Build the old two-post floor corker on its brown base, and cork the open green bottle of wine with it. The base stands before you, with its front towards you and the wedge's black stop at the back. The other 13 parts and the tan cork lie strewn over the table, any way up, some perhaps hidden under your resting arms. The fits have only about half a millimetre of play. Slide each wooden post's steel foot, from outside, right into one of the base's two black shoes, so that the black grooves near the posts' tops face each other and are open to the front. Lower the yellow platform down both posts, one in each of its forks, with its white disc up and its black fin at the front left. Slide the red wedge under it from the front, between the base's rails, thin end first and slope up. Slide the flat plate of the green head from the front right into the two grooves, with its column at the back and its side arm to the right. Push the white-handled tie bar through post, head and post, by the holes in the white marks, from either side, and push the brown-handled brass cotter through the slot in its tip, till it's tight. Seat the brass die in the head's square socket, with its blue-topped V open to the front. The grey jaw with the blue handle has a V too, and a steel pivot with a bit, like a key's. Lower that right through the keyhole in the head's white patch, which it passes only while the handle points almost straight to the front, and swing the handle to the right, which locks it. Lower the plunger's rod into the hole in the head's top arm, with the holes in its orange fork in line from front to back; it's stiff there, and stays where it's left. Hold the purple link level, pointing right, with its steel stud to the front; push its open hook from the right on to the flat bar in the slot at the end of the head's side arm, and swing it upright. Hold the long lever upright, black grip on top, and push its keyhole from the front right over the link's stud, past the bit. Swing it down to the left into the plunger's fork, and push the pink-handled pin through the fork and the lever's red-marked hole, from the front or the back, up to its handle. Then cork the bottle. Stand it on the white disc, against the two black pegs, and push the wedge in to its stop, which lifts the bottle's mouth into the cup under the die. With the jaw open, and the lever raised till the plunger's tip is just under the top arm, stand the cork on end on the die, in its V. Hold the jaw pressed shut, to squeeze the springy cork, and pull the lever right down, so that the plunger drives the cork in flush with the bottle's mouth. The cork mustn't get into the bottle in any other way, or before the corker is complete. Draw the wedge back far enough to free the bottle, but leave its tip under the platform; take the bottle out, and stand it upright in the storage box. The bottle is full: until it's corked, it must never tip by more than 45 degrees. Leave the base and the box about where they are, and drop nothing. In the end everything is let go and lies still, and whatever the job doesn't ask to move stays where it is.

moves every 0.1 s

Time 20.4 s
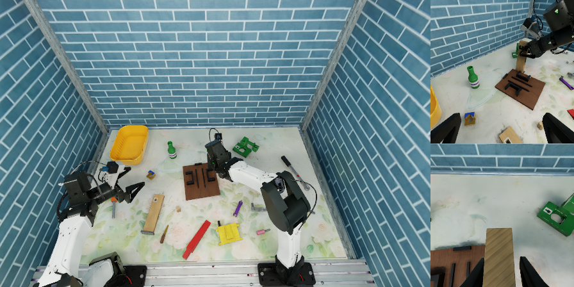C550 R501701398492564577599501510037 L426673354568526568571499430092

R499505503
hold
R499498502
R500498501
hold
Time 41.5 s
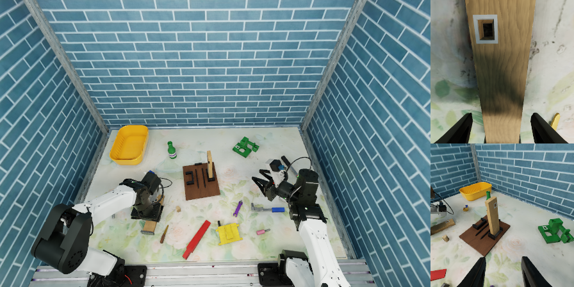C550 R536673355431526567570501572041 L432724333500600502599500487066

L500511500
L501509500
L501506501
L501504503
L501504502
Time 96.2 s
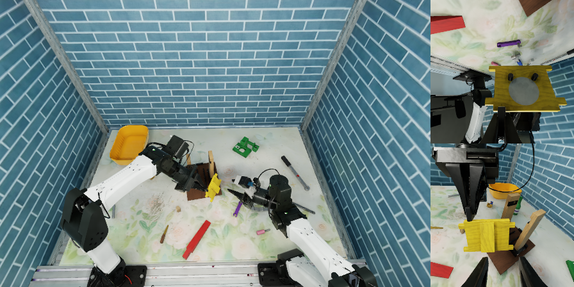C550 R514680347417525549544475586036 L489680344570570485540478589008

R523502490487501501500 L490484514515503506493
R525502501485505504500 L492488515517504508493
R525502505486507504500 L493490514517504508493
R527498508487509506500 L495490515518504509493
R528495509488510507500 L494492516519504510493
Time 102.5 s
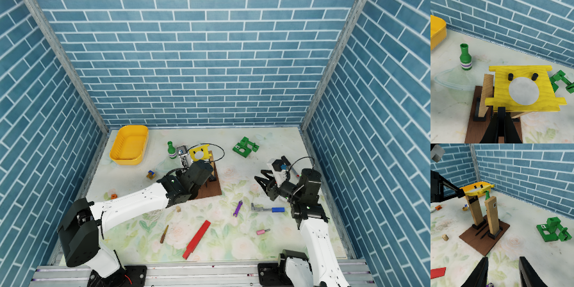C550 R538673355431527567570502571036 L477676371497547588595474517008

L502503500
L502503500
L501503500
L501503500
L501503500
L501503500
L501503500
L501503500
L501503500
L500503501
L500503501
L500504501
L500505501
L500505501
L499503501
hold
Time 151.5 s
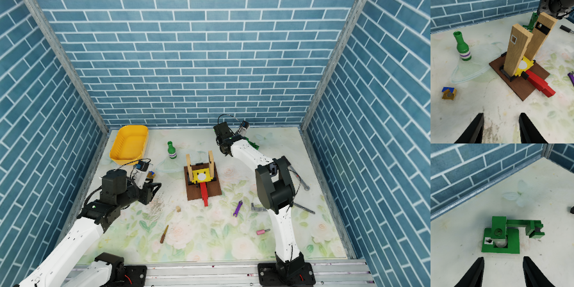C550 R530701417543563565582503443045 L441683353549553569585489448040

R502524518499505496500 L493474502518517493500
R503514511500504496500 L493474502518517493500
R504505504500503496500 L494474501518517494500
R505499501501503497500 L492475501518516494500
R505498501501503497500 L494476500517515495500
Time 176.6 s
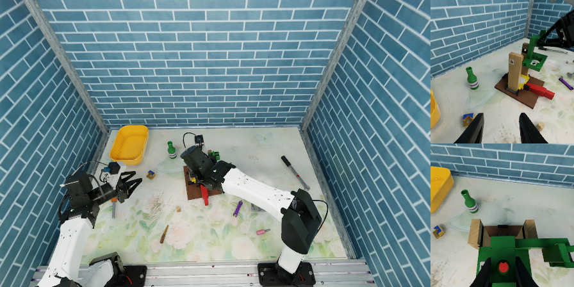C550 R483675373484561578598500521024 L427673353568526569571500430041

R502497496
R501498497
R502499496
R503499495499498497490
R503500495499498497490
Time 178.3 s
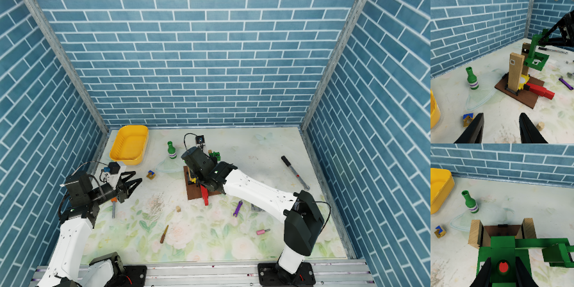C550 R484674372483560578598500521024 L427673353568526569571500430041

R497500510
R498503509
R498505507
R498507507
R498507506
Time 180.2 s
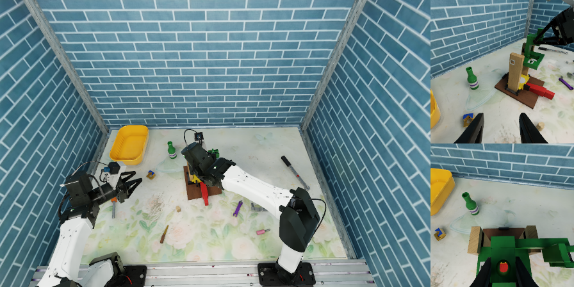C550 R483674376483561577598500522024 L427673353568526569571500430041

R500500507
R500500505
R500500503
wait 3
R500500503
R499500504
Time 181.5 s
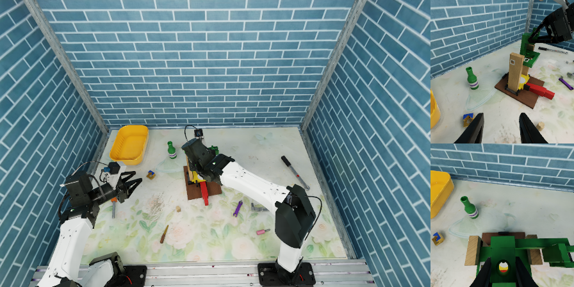C550 R482674380483561577598500522024 L427673353568526569571500430041

hold
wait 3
R500500502
R499500504
R499500506
R499500506
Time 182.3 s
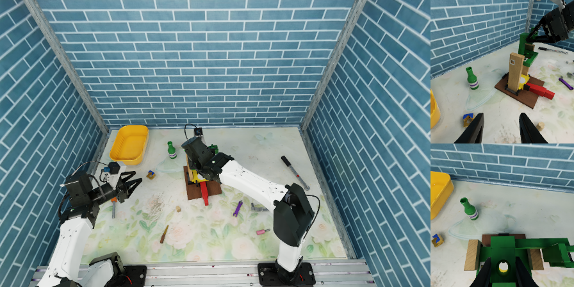C550 R482674381482561577598500522024 L427673353568526569571500430041

R499500506
R499500506
R499500504
R500500502
hold
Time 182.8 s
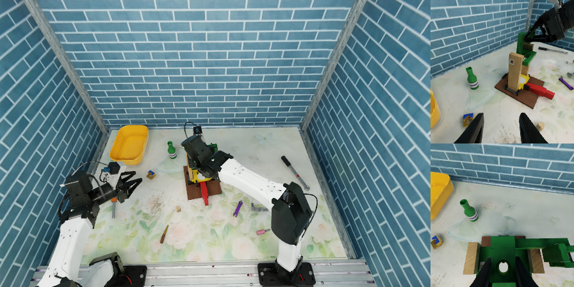C550 R481674383482561577597500522024 L427673353568526569571500430041

hold
R501500501500501500526
R501500501500501500526
R501501501500500500522
R502505499
R502508497498500498500
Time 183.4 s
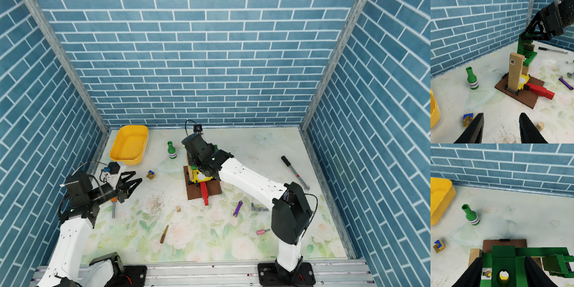C550 R481672384482559578598501522049 L427673353568526569571500430041

R502508496498500498500
R502508497498500498500
R502508497498500498500
R502508497498500498500
R501507497
R501505498
R501503499
R501502499
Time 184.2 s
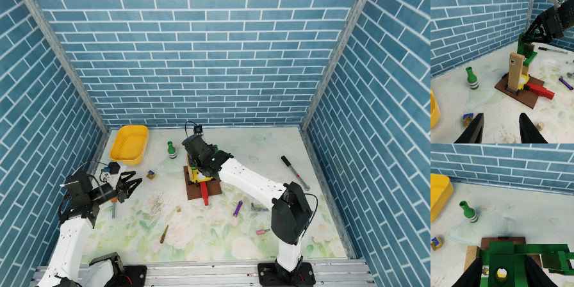C550 R482674383483561577598500522049 L427673353568526569571500430041

hold
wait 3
R501497497
R501495494
R503492492
R503489489
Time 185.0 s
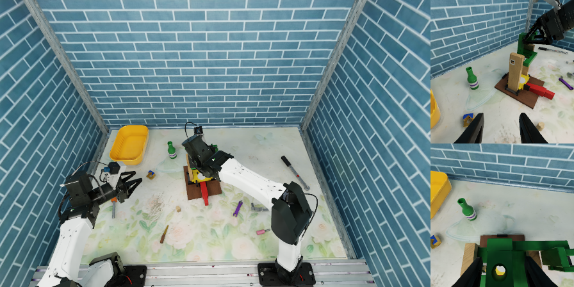C550 R482675383483562576598500522049 L427673353568526569571500430041

R503483485
R504477481
R508465475502500500500
R512457471501499499500
R523465470496495495489
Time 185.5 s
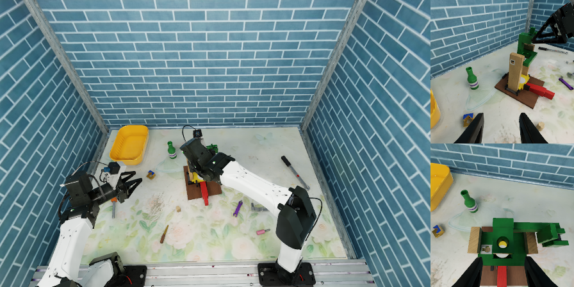C550 R483672375484565574597497523047 L427673353568526569571500430041

R532473472492492492489
R539488476488489488493
R540500480485486486500
R540508484484485485500
R538512484483483486500
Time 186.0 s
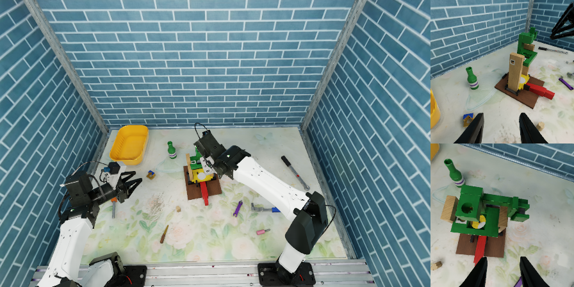C550 R498673369490579561593486534038 L427673353568526569571500430041

R537512484484483487500
R538512484484483487500
R527507485488486491500
R528509484487486490500
R531512485486485489500
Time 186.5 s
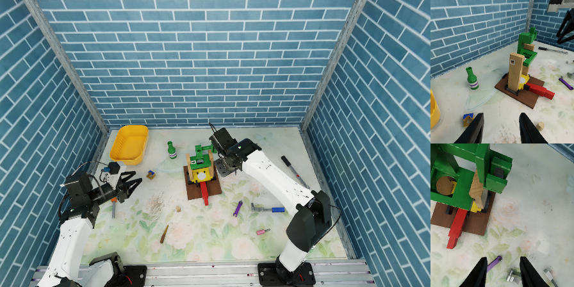C550 R512679367496590544585480549038 L427673353568526569571500430041

R523508487489488492500
R527512488488488491500
R528515487486487490500
R534521486484485488500
R539524487482485486500
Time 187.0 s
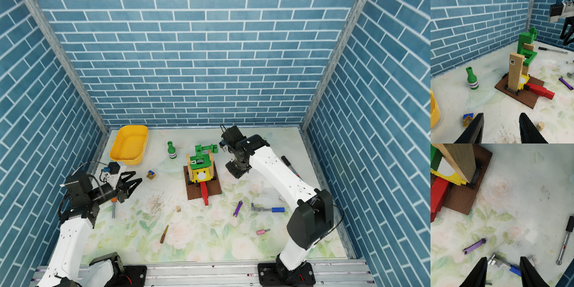C550 R525684365504595531576477560038 L427673353568526569571500430041

R539526486480485486500
R538525486479484486500
R539524485479484486500
R540523484478484486500
R529515486484487490500
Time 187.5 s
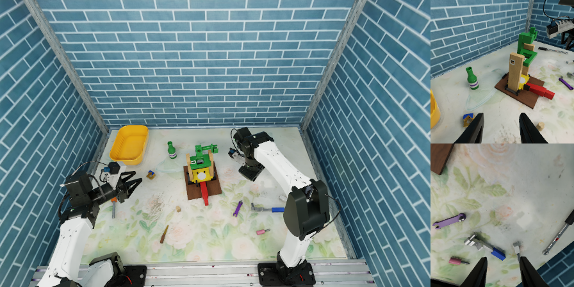C550 R540693364517598512564480574038 L427673353568526569571500430041

R531515486483487489500
R535515487482486487500
R529512489485489489500
R533515489483489489500
R535516489483488489500
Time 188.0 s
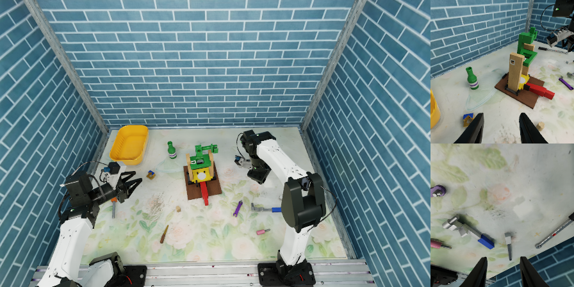C550 R550699363528596500553485584038 L427673353568526569571500430041

R529513489485490491500
R531519487484491491500
R531521487485491491500
R532524487485491491500
R527519491488493493500
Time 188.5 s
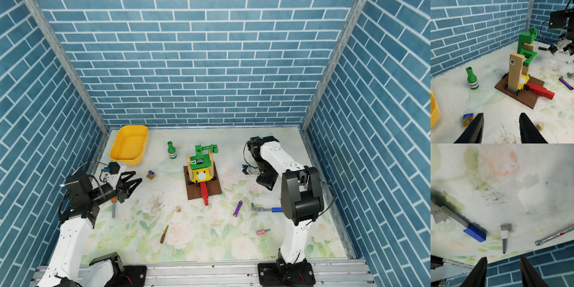C550 R562708360538591487545494589038 L427673353568526569571500430041

R520516492491494495500
R515514492494495497500
R513514490494496498500
R512512491495497499500
R510509493495498499500
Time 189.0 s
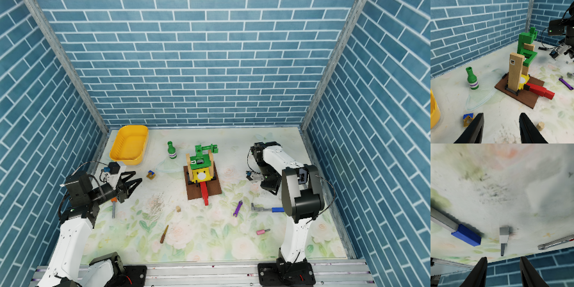C550 R567714358541590484543496590038 L427673353568526569571500430041

R508508493495498499500
R507507493495498499500
R507507491495498499500
R508507491495498499500
R508506491495498499500
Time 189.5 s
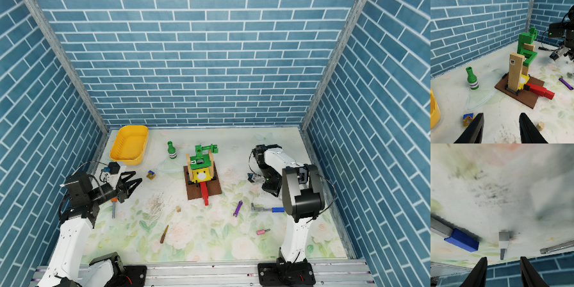C550 R569717357542589483543497590038 L427673353568526569571500430041

R506504493495498499500
R504501493495498500500
R503500493495498500500
R503499493495498500500
R502499492495498500500
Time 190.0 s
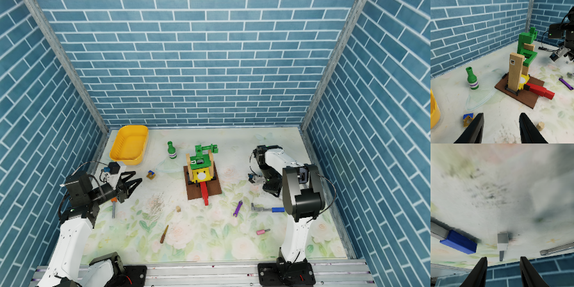C550 R570718358542589484542497591038 L427673353568526569571500430041

R502499492495498500500
R502499492495499499500
R502499493496499499500
R502499494497500499500
R501499496
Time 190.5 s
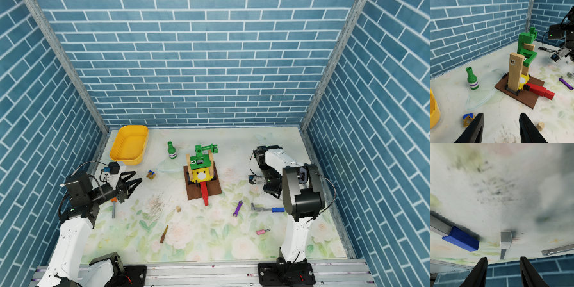C550 R571718356543588481541500591038 L427673353568526569571500430041

R501500498
hold
hold
hold
R504507503502502500500
R507512505503504500500
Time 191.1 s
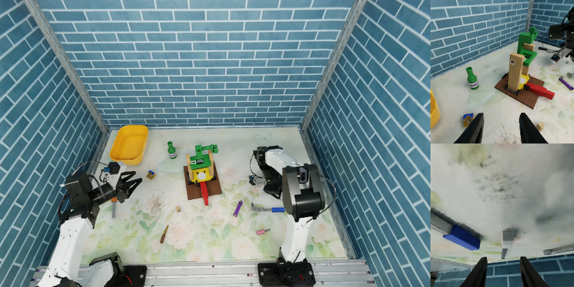C550 R571719355543588480541501591038 L427673353568526569571500430041

R509516508504505500500
R507515508504504500500
R505513507504502500500
R503511505504501500500
R503510504504500500500
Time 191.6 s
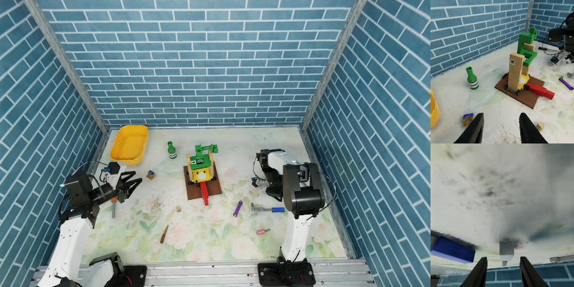C550 R574724354542588478545501589038 L427673353568526569571500430041

R502507505503500500500
R502507505503500500500
R502507505
R503507503
R502505504
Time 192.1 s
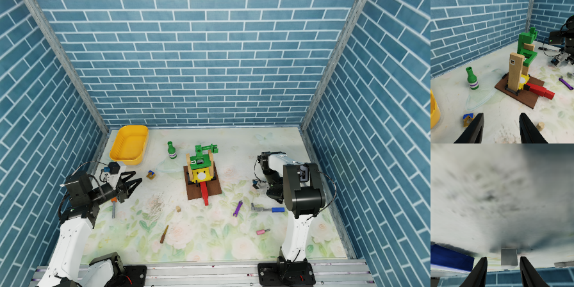C550 R576726353543588478545501589038 L427673353568526569571500430041

R501503506
R499501507
R499501506
R499501506
R499501506
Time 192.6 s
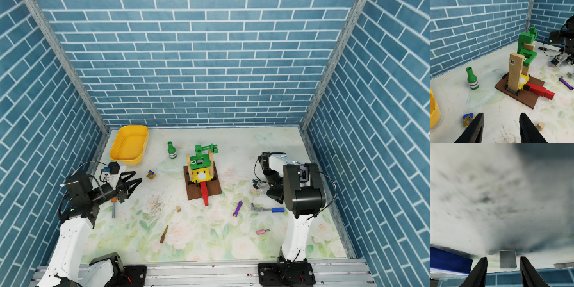C550 R576726354543588479545500589038 L427673353568526569571500430041

R499501505
R499500504
R499500502
hold
R500500501500500500462
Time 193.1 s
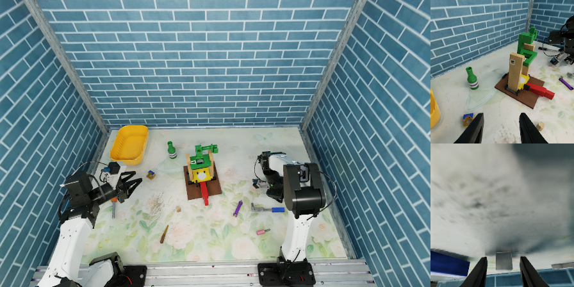C550 R576727355542588480545498589027 L427673353568526569571500430041

R500500500499500500462
R500499500499500500484
R500499500499500500485
R500499500499500500485
hold
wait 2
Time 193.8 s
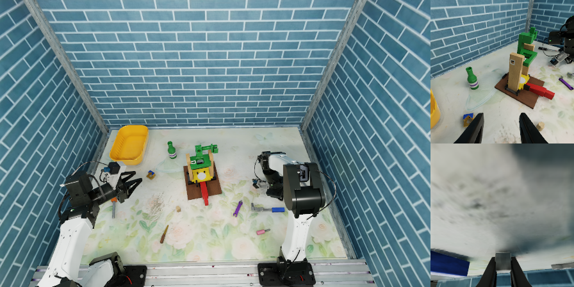C550 R576727355543588479545499589016 L427673353568526569571500430041

hold
hold
R500492499
R500484498
R500471496498501500490
R500459494497501500490
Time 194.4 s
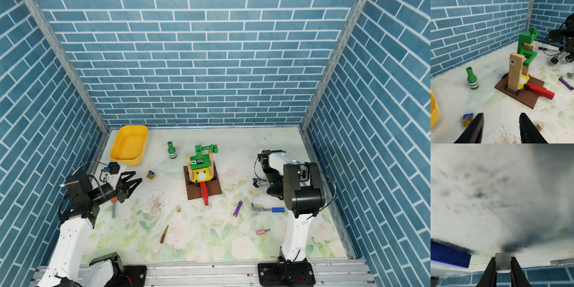C550 R576724355543588478545501589016 L427673353568526569571500430041

R496453499504505502490
R493452503510510504490
R489459505515515506490
R487468508518518508490
R486475508519520509490
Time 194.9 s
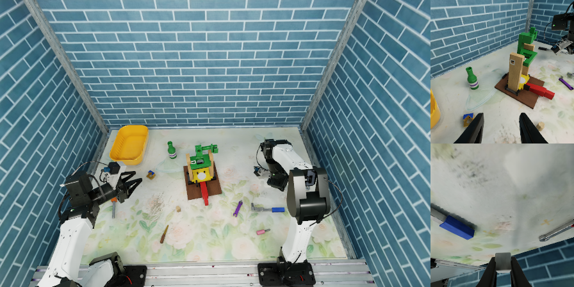C550 R573710359537592484554492584016 L427673353568526569571500430041

R486478511520521510490
R486477515522522511490
R486476519524522511490
R490480517519517509490
R493485514515511507490
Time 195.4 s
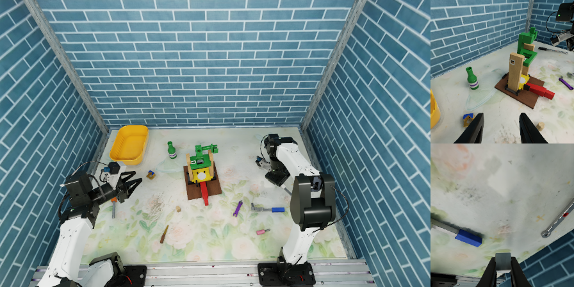C550 R569705361527596494571484568016 L427673353568526569571500430041

R495489510510507505490
R496491508508505504490
R497491507508504503490
R497491507508503502490
R498491506507502502490
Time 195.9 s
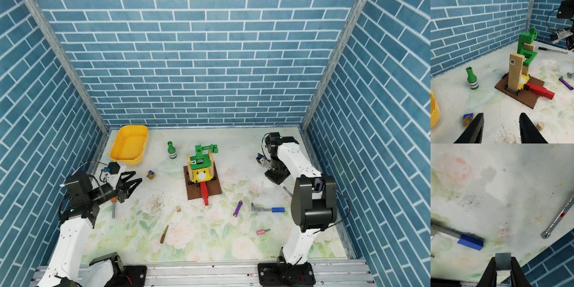C550 R568704363524597498575483564016 L427673353568526569571500430041

R499494504505501501490
R500499502
hold
R500502499
R500502498
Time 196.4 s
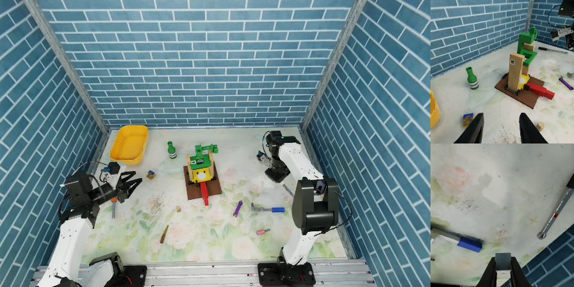C550 R568702364523597502575481563016 L427673353568526569571500430041

R500502498
R500502498
R500502498
R500502498
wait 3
R497495506505505503490
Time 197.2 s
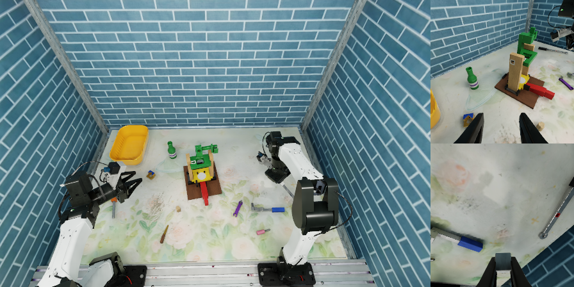C550 R568703364523597501576481563016 L427673353568526569571500430041

R494489511510510507490
R491485516515514510490
R490481520518517511490
R489481521518517513490
R489483522517517514490
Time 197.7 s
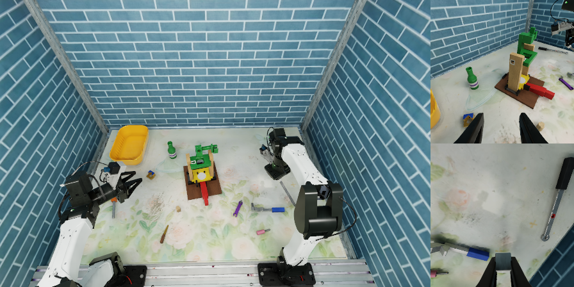C550 R565699368514598512586481547016 L427673353568526569571500430041

R488486522516517515490
R488486523516517515490
R486486522516516516490
R486487522515516517490
R486488522514516518490
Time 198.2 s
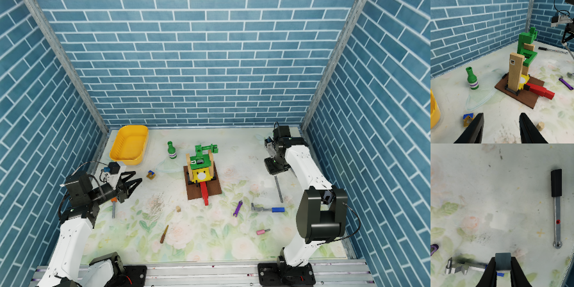C550 R561696373502597526596491526016 L427673353568526569571500430041

R486487524514515519490
R485488524514515520490
R485487524514514521490
R485486525514514521490
R485484526514514522490
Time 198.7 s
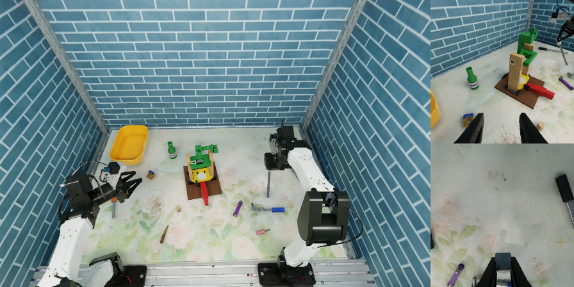C550 R557695379488592536599510507016 L427673353568526569571500430041

R485484527514513522490
R485483527514512523490
R486482527514512524490
R486480528515512525490
R486478529515511526490
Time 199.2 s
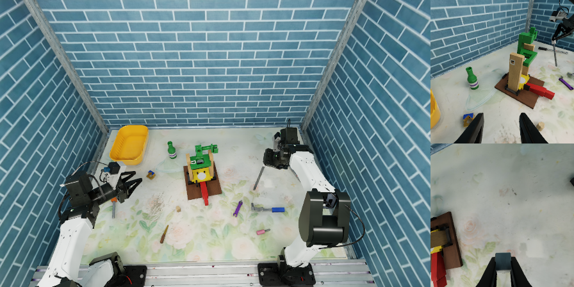C550 R553694384474584548594534492016 L427673353568526569571500430041

R486476530515510527490
R487474530516510528490
R488474530516509528490
R487473529516508529490
R487471529516507529490
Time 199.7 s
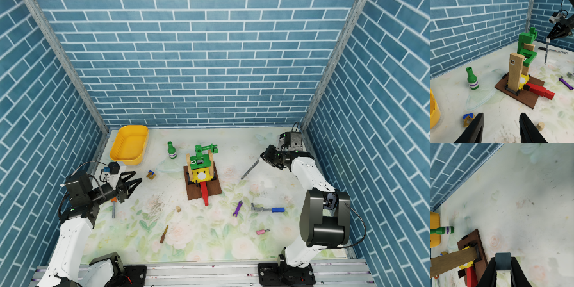C550 R550692391459569560577562482016 L427673353568526569571500430041

R488470529516505529490
R488470528516504530490
R489471527517503530490
R490475526517502529490
R491478525516502528490
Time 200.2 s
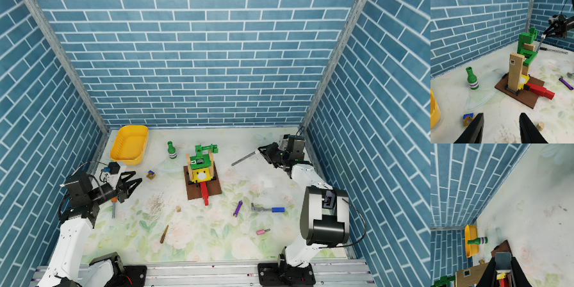C550 R547688397446546571550585483016 L427673353568526569571500430041

R493478524517501527490
R493477521518501525490
R494476518518501523490
R492476513518500522490
R491475509519499521490
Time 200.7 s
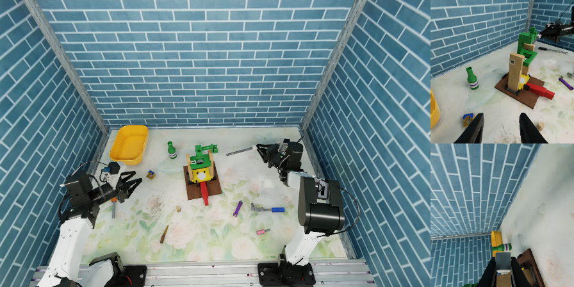C550 R546689402441523577522597488016 L427673353568526569571500430041

R486481501517497519490
R483486495515496518490
R478488492513495514490
R475488491511495510490
R477487492510495507490
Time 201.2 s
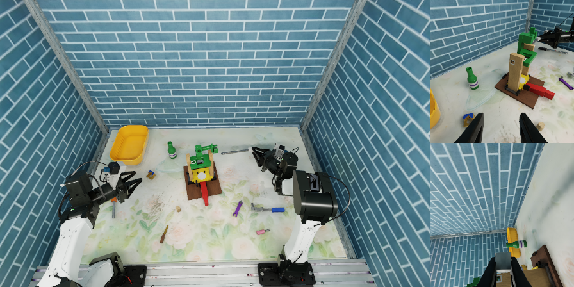C550 R540691400437507577503600493016 L427673353568526569571500430041

R484487495509497504490
R488489498508498503490
R489491499507499501490
R488493499507499501490
R488494499506500500490
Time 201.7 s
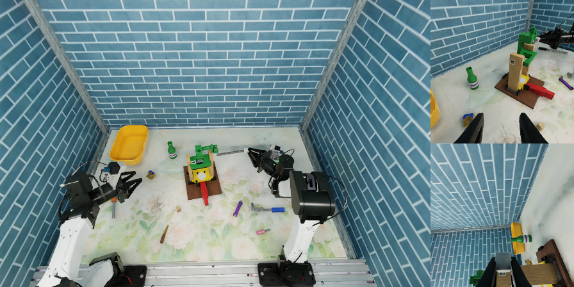C550 R535690398434504575500600495016 L427673353568526569571500430041

R489494500506500500490
R490493500506501500490
R492492501506501500490
R495492501506501500490
R498491502507501500490
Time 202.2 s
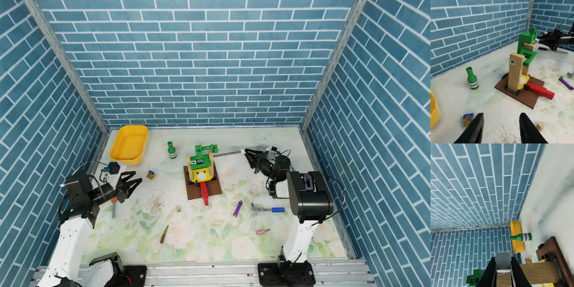C550 R532691397434504575500600495016 L427673353568526569571500430041

R499491502507501500490
R499491502507501500490
R499491502507501500490
R499493502506501500490
R499495501504500500490
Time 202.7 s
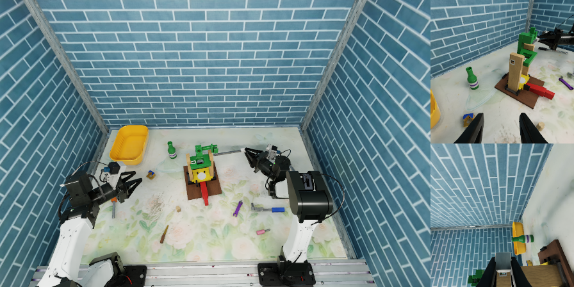C550 R532689397434501575500600499016 L427673353568526569571500430041

R499497501
R500497500
hold
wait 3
R498501499
R496501498499499500490
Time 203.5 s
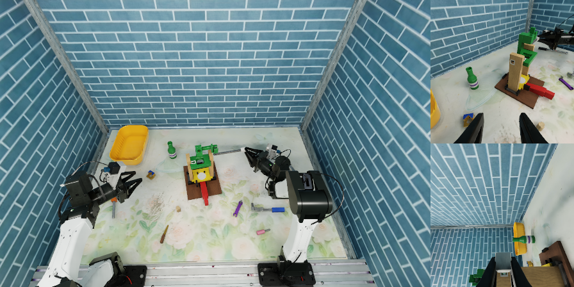C550 R532688397434499575500600501016 L427673353568526569571500430041

R495501498
R495501499
R495501499
R494501499500499500490
R496501499
